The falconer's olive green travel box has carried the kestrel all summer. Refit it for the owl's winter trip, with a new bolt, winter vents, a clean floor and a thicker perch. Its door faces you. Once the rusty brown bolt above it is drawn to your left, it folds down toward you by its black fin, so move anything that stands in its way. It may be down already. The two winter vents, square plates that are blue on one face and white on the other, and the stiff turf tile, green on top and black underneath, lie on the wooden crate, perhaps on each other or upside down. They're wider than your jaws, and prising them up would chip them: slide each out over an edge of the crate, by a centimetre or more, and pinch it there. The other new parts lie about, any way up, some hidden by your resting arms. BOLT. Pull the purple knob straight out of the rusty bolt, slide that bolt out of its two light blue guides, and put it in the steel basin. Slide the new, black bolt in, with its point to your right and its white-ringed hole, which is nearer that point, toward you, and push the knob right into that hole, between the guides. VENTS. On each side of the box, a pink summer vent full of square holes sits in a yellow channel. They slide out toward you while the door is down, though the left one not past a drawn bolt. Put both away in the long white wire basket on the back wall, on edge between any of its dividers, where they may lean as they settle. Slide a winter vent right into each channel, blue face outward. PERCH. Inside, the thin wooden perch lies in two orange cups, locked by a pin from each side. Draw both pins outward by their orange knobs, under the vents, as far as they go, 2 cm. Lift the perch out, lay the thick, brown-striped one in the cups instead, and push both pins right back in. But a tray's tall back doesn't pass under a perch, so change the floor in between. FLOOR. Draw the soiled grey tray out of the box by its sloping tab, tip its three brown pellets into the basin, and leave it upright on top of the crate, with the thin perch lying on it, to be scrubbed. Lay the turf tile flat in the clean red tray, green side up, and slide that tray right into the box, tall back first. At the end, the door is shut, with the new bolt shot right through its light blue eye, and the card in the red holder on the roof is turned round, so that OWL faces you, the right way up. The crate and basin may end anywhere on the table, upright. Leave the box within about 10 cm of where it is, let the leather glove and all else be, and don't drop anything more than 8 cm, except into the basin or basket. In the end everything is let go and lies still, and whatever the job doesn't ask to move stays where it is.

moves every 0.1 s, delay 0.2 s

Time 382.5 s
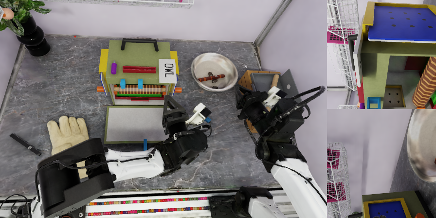C564 R569631336476524594514597479000 L513637326471504596503600497033

R463489510507505500540 L445513491498489484500
R466489506507508501515 L440510488498489482500
R472489502507511502508 L433506487498488480500
R472488499508512502500 L429503486498487480500
R486490500506511502500 L445496488499490486500
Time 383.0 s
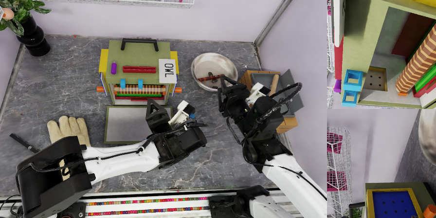C564 R554630337473520594517597485054 L499644324464512592526596497033

R487492498505511503500 L451496488500491488500
R484491495505511504500 L454498488499492489500
R471491491505509505500 L448500487499491488500
R481494493504508504500 L460495491499493492500
R484495493504509505500 L462494492500493491500
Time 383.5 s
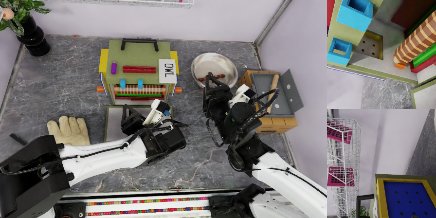C564 R543627336478513597516598490054 L482647321457522587546589500033

R481496491504509505500 L461496491499493491500
R470498488504507505500 L453499489498492489500
R479499491503506504500 L463495492499493492500
R482499493503508506500 L465495492500493491500
R478499493504508509500 L464498491499492491500
